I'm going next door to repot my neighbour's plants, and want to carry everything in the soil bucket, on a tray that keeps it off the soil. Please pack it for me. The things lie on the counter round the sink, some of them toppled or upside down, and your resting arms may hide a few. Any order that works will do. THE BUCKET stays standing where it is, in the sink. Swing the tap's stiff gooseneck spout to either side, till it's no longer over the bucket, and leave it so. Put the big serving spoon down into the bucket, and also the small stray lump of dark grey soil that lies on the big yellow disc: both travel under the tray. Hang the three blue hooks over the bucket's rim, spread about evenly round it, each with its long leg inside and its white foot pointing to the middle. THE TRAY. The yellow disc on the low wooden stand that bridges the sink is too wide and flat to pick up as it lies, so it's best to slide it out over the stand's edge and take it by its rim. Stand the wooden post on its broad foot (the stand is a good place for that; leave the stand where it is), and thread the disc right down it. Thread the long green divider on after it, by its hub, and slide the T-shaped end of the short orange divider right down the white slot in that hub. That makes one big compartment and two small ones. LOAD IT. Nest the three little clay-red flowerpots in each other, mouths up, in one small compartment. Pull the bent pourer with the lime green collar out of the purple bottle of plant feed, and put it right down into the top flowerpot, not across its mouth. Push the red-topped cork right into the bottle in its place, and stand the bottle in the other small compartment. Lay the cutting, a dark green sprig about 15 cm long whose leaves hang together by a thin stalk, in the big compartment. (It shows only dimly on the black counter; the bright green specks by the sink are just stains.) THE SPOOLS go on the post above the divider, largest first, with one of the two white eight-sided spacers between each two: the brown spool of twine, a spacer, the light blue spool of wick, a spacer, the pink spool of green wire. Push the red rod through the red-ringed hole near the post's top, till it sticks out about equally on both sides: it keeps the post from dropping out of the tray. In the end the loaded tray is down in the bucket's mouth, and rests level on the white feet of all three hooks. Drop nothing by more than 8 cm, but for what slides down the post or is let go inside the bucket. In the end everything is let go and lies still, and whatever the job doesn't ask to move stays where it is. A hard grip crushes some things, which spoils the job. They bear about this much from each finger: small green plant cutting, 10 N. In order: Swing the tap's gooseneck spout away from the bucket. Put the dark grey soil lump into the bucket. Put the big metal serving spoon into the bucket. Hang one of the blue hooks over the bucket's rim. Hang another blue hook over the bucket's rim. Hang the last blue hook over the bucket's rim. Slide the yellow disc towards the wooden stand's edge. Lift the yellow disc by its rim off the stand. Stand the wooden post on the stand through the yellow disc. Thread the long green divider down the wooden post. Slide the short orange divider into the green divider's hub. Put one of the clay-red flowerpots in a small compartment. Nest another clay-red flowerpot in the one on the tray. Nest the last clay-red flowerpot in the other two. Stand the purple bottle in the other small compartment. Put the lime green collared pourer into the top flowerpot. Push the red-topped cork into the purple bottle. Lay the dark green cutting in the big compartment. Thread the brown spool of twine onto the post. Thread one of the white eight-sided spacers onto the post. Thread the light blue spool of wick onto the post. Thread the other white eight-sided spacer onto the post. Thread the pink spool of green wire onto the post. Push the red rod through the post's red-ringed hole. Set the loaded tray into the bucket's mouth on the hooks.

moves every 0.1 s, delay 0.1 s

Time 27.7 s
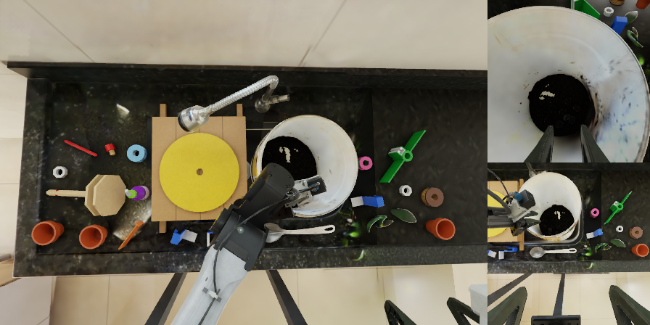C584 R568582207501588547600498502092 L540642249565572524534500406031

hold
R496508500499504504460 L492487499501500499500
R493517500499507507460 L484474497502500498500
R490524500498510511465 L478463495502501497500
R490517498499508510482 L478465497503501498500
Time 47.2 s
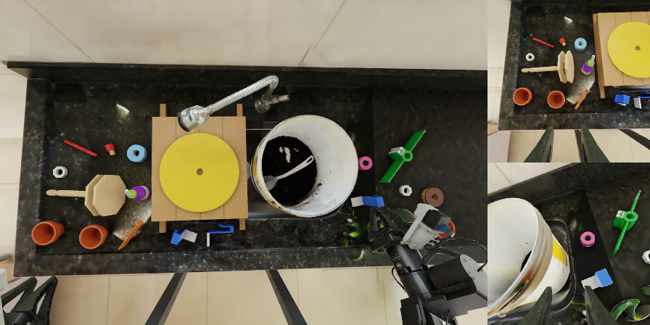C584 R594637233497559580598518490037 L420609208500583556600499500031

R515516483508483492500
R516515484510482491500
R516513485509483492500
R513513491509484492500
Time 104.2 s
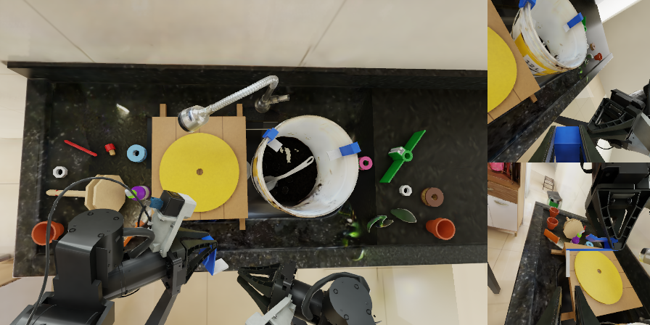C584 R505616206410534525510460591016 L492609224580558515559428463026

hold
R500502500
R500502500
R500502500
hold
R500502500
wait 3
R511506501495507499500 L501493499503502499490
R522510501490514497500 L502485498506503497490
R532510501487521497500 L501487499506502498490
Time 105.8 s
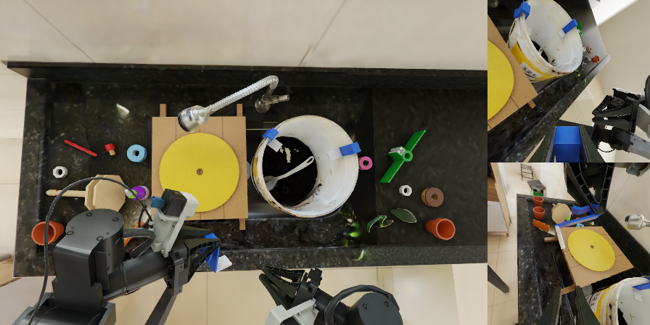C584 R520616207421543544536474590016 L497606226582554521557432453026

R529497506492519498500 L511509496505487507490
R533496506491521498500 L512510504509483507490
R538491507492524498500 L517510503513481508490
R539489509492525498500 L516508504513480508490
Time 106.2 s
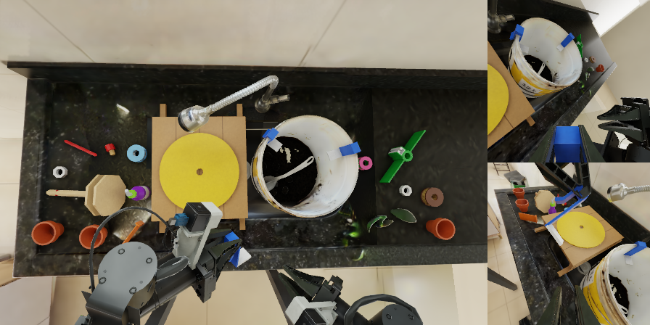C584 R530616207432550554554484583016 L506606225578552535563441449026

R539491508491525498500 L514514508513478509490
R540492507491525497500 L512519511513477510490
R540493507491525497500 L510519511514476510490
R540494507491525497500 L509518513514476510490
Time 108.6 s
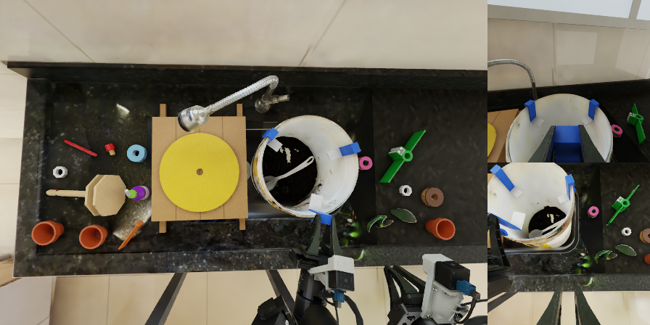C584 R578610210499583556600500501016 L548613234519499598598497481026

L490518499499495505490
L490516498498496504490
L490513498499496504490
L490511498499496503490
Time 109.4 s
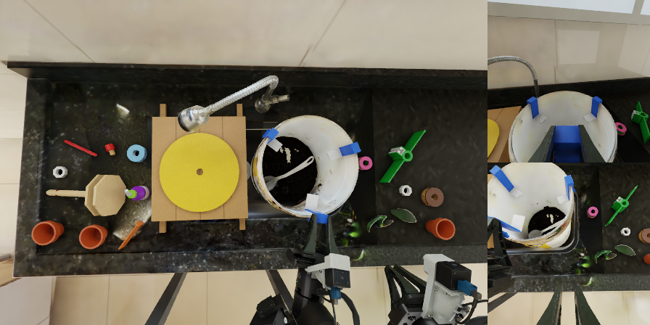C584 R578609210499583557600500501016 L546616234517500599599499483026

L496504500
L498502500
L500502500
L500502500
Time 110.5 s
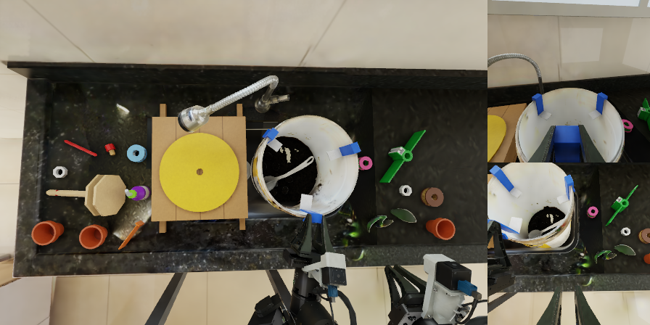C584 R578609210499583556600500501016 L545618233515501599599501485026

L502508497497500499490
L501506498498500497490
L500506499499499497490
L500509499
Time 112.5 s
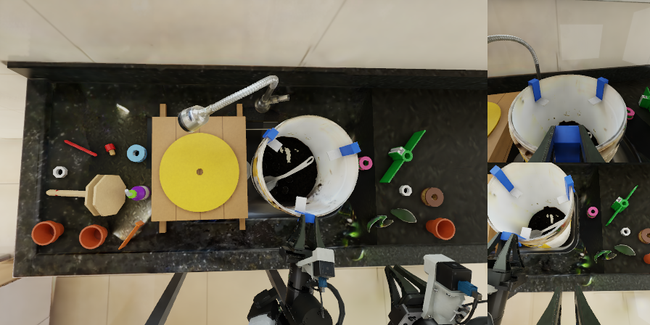C584 R578609210500582557600500501016 L545630232515503599599501485026

L500509499
L500509499
L500509498
L500510498
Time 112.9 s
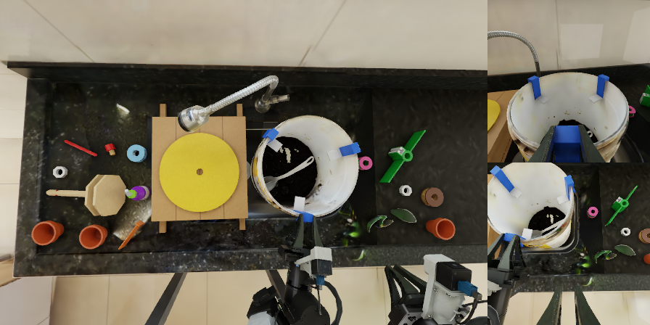C584 R578609210499582557600500501016 L545633232515503599599501485026

L501510498
L501511498
L501510498
L501507498
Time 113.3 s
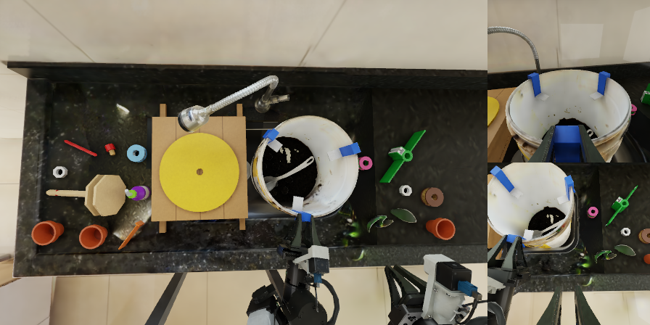C584 R578609210499582557600500501016 L545636231515503599599501485026

L501504498
L501502498
L502502498
L502502498
L502502498
L502502498
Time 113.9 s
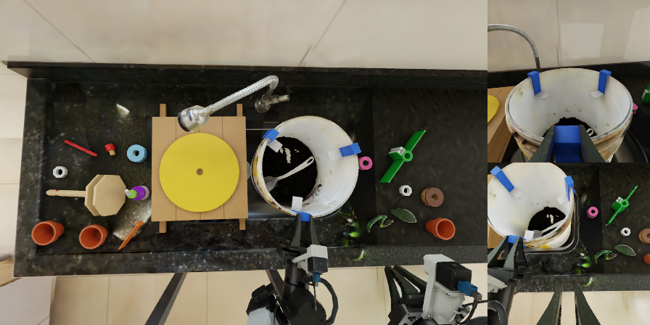C584 R578609210499582557600500501016 L545636231515503599599501485026

L502501498
L502501499
L502500499
hold
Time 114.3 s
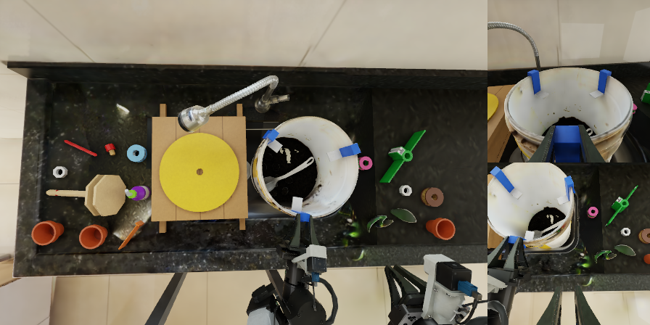C584 R578609210499582557600500501016 L545637231515503599599500485026

L501499500500500500514
L501499500500500500512
L501499500500500500510
L498499503
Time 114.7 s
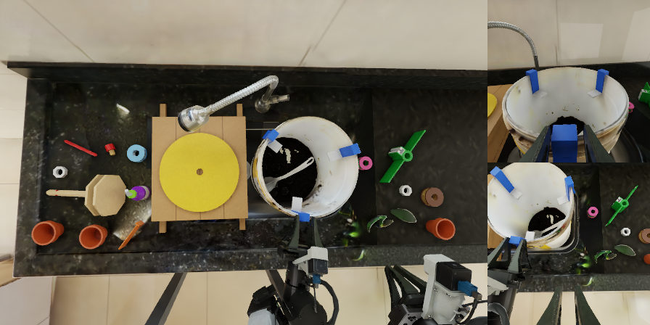C584 R578609210499582557600500501016 L546637230516503599599499484037

L496499505
L496499505
L497499504
L498499503
L499499502
L499499502
L499499502
L499499502
L499499502
L499499502
L499499502
hold
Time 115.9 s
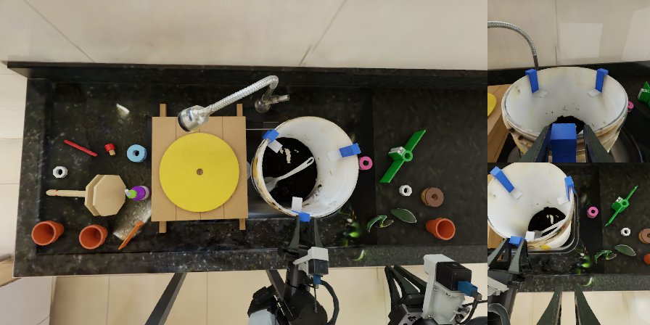C584 R578609210499582557600500501016 L546637230516503599599500484037

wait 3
L500488487501500497500
L498477475503500494500
L490482465499505500500
L486485458494511507500
L478483471492512511500
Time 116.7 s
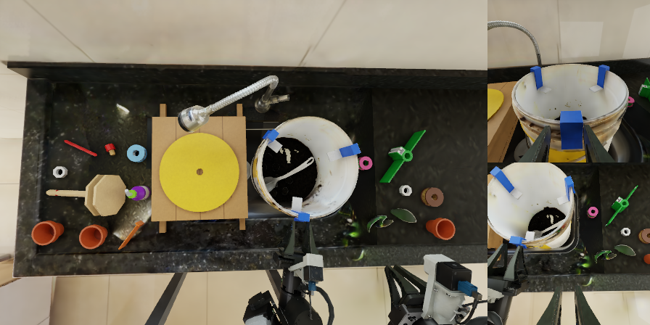C584 R578609210499582557600500501016 L541638223517508598598506483037

L472481486492512512500
L474485497492514513500
L473488504491514513500
L475491507490516514500
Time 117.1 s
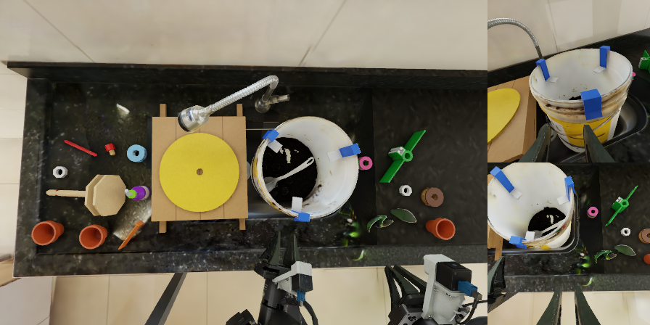C584 R578609210499582557600500501016 L530637222524524594594520471037

L478491506490518514500
L481485510491519512500
L484480514492519511500
L484481516492520512500
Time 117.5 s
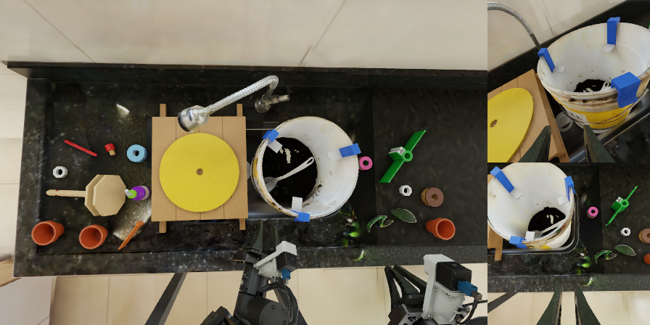C584 R578609210499582557600500501016 L520638228528543586585531457037

L486481518493520512500
L488477521495521512500
L489475521495521512500
L488481520494521512500
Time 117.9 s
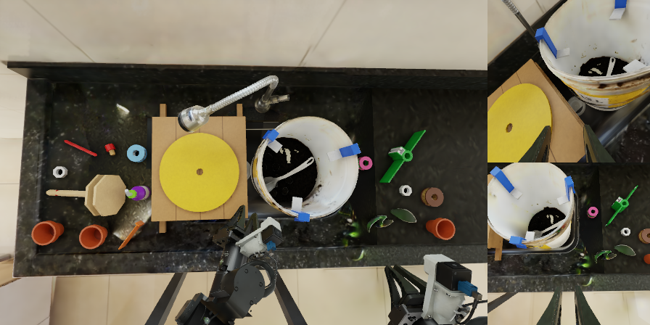C584 R578609210499582557600500501016 L509640235529561574572537441037

L488486520494521513500
L486487522494521513500
L485491523493521515500
L483496523492521515500
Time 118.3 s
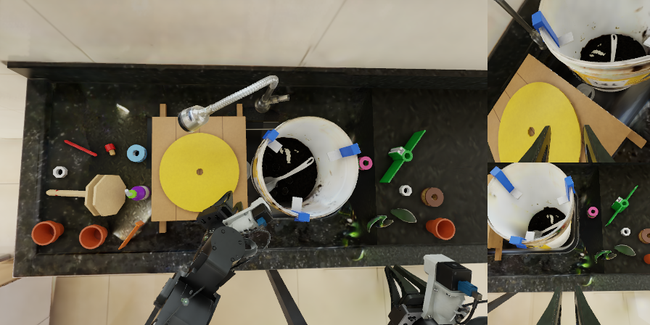C584 R578609210499582557600500501016 L501638243527575560555539426037

L482496523492521515500
L482495524493520515500
L482494526493520515500
L479495527494519516500
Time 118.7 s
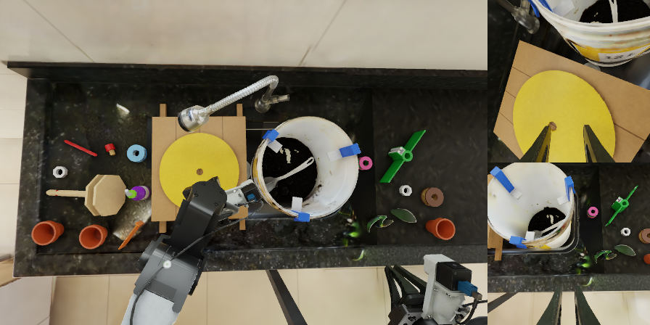C584 R578609210499582557600500501016 L492640251519588543536535413037

L476496528495518517500
L484496520498514512500
L486496519497514513500
L485497517494515514500
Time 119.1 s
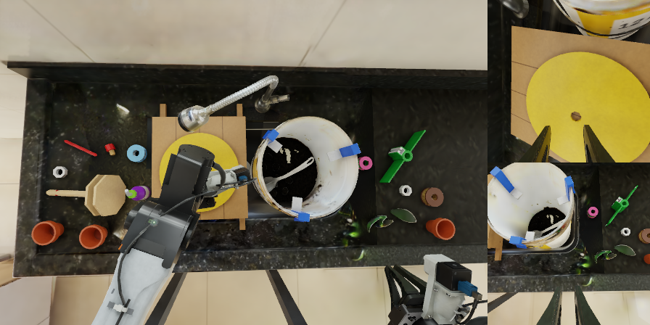C584 R578609210499582557600500501016 L485640257511594533519530407037

L489497517497512511500
L492505515499510508500
L497509510498509507500
L500508506498507505500
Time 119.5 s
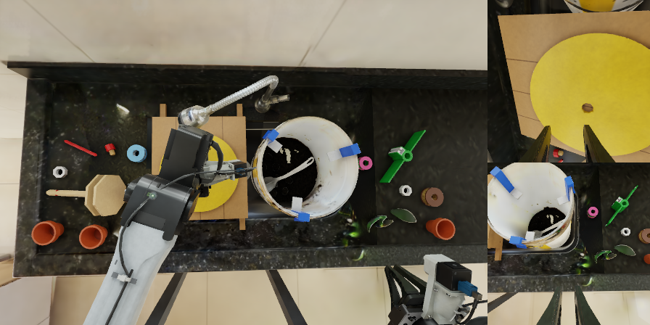C584 R578609210499582557600500501016 L482641262504596527507527404037

L500509502499505504500
L500507500500503502500
L500506499500503501500
L501509497
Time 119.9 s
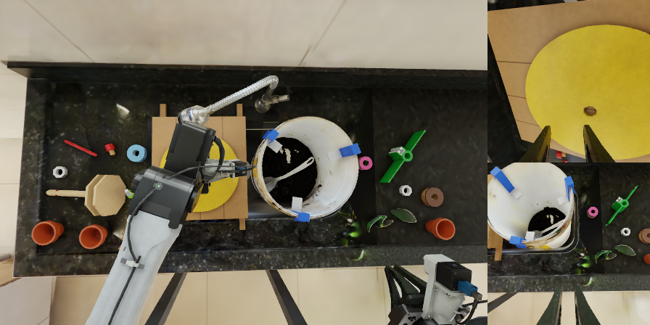C584 R578609210499582557600500501016 L481643263502597526504526404037

L500512494498502501500
L499514492497502502500
L500511494497502501500
L500510494498502501500
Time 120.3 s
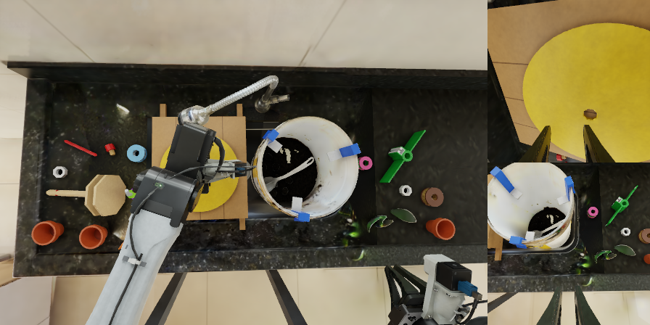C584 R578609210499582557600500501016 L481645263502597525503525403037

L500509495
L500508495
L501507495
L500507495
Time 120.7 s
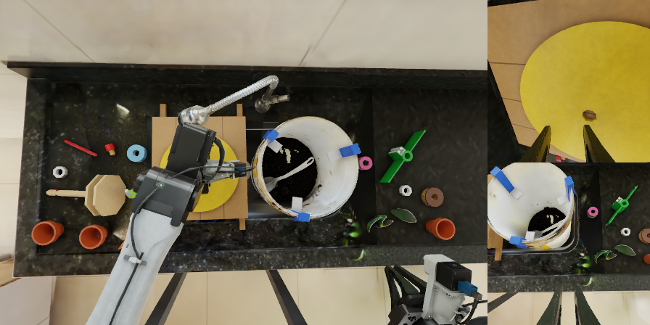C584 R578609210499582557600500501016 L481646262502597525503525403037

L501505496
L501501498
L502499500
L501498500
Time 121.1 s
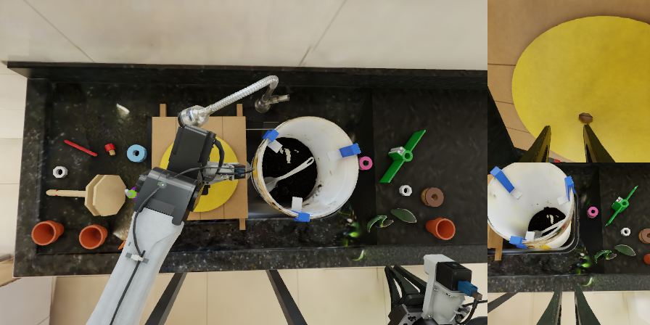C584 R578609210499582557600500501016 L481648261501597524502524403037

L501498500
L502498500
L501498500
L501498500
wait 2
L500502500
L499506500
L499509499
L499508499
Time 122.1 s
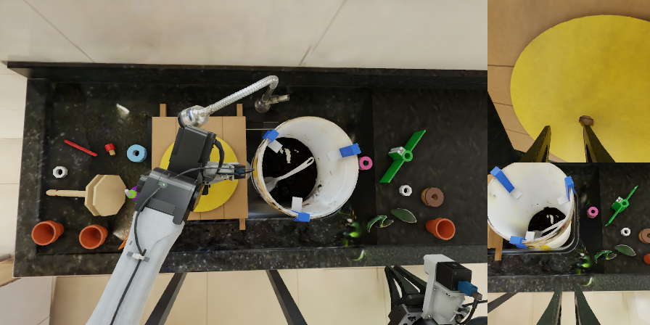C584 R578609210499582557600500501016 L481650261501597524502524403037

L500506499
L500506500
L500508499
L500508499
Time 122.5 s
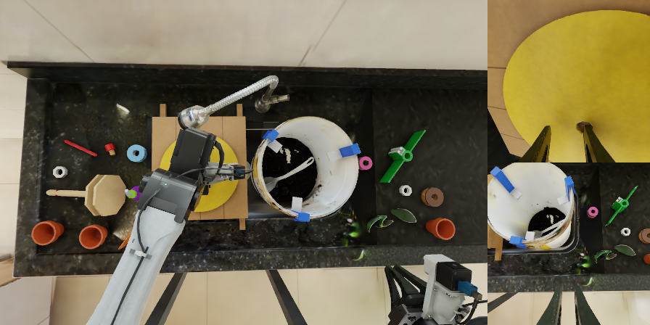C584 R578609210499582557600500501016 L481651262502597525502524403037

L500506498
L501505498
L501504498
L501504498
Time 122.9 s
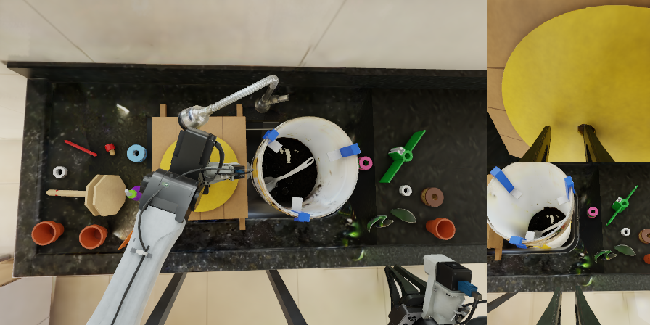C584 R578609210499582557600500501016 L480652262501597525502525403037

L501504498
L501504498
L501504498
L500504498
L501504498
L501503498
L501503498
L501503498
L500503498
L500503498
L505504493
L509505488500501499500
L508505481
L508506473
L509506467496500500500
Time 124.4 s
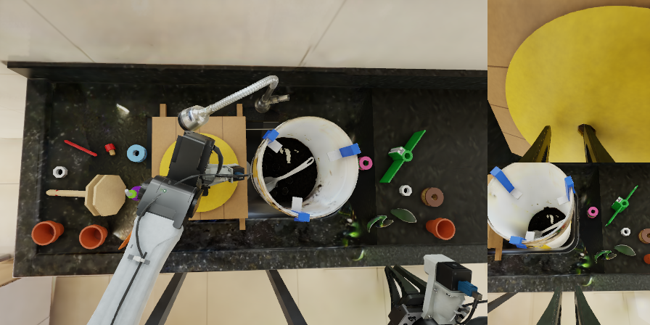C584 R578609210499582557600500501016 L481652260503595530502530405037

L510507463495500501500
L509504465495500501500
L507502466495500501500
L505498470495499501500
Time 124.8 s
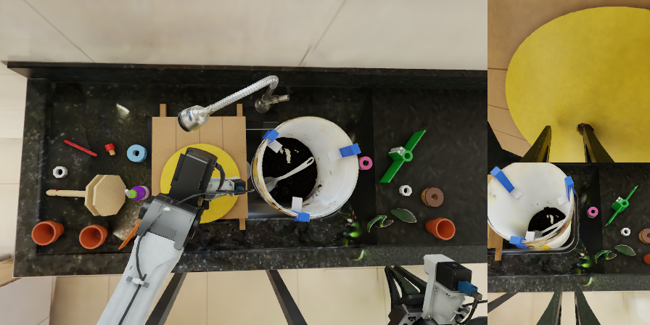C584 R578609210499582557600500501016 L481652252502596528501528404036

L504493474496499501500
L504487483497499500500
L505481491
L504473495
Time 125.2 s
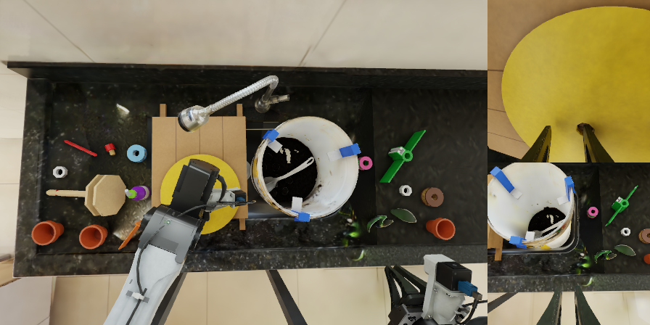C584 R578609210499582557600500501016 L481652246502597523501523403036

L504464498501499500500
L506465503503499500500
L507466510507499499500
L508468514509499498500
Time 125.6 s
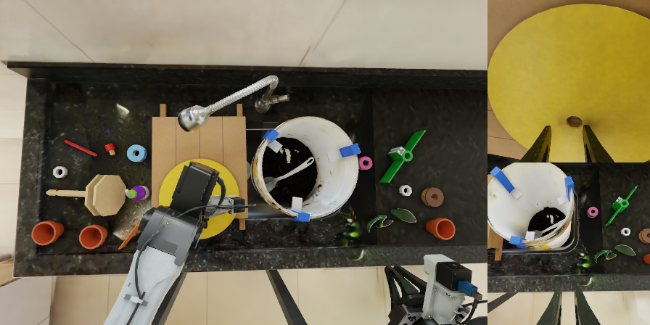C584 R578609210499582557600500501016 L481650242499599516500516401036

L507470513509499498500
L507470513509499498500
L506470513509499498500
L505472512508499499500
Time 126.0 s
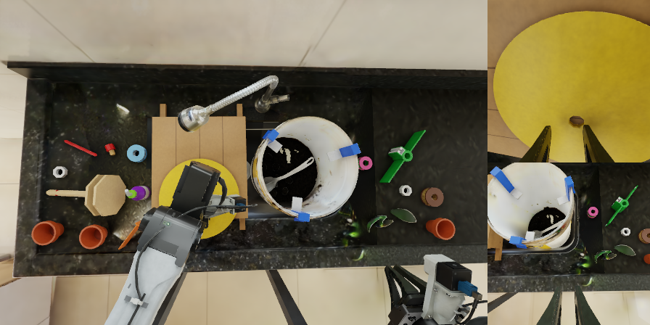C584 R578609210499582557600500501016 L482648243501598518500518402036

L503479509506499499500
L500490504503499500500
L498500500
L497503499
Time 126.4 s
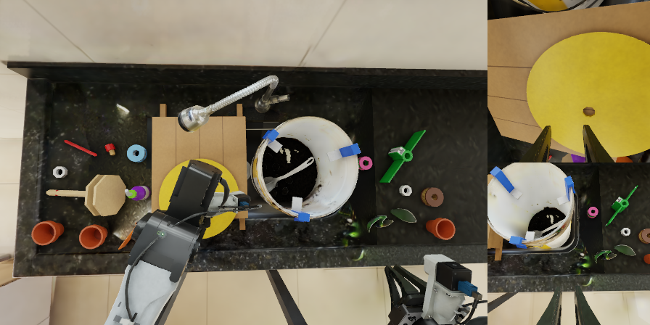C584 R578609210499582557600500501016 L483642245502597524501524403036

L498503499
L498503499
L499503499
L499503499
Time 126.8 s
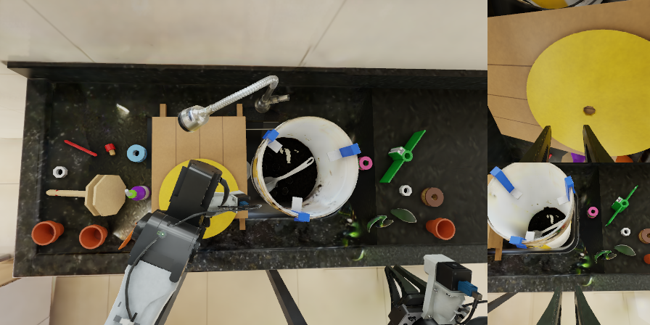C584 R578609210499582557600500501016 L483642245502597524501524403036

L499503499
L499503499
L499503499
L499503499
L499503499
L499503499
L499503499
L499502499
L499502499
L500502499
R486506499502496496516 L491501494499495498500
R473512499505493492516 L483500489499490495500
R463520495505491489508 L478497486500486492500
R476520493501496492500 L483489495503488492500
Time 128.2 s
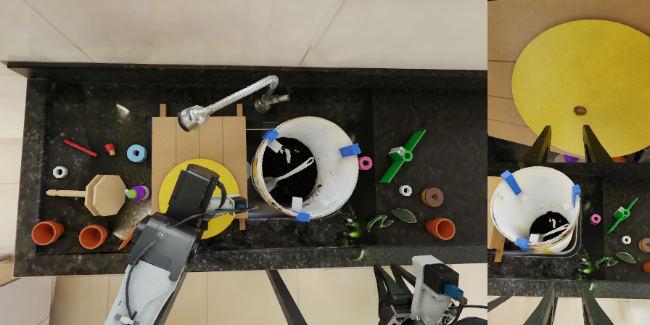C584 R570610211499578563599493510031 L479646241501598520507520402037

R479522493501498490500 L484482495505487491500
R476523495504498487500 L484482491505485491500
R474523493504498487500 L483483488504485491500
R476523492504499486500 L481481489504483490500
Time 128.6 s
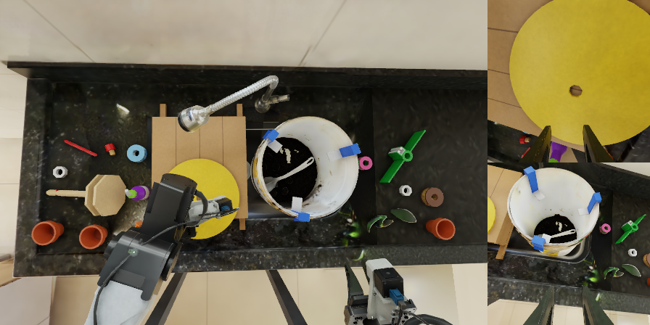C584 R559615210501574568596482519031 L472642238504597524522523405037

R476524493505500485500 L480481489505482490500
R481523493504500486500 L482483490504484491500
R483524494504501485500 L482483490504484491500
R481524495505501483500 L481483489504483490500
